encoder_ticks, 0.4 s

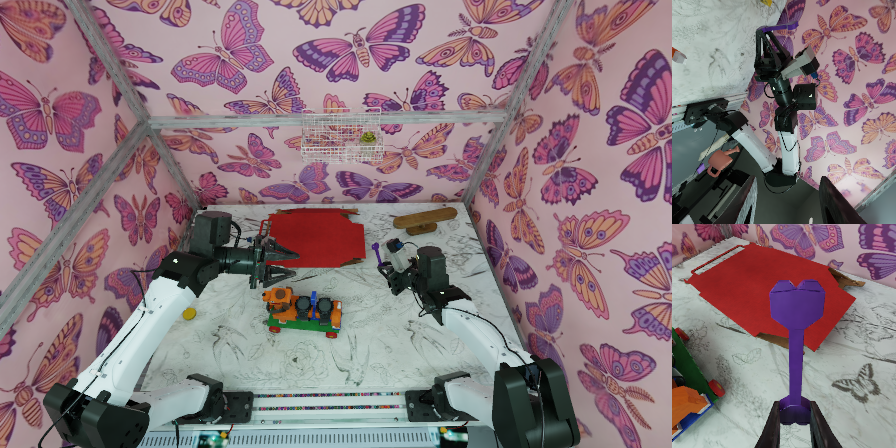R joints 11 68 36 -2 -25 -13, 330 -163 167, 65 56 -52, 63 -78 -5, 21. L joints -18 70 70 -40 61 -80, 237 75 343, 9 -95 -31, 48 -23 85, 45. Camera -107 -27 906, 63 0 -77, -1 -100 -1
2173,2824,2460,2023,1767,1902,21,1844,2845,2848,1588,2743,1133,45

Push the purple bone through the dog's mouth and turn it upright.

2262,2856,2444,2335,1645,1671,0,1844,2845,2848,1588,2743,1133,46
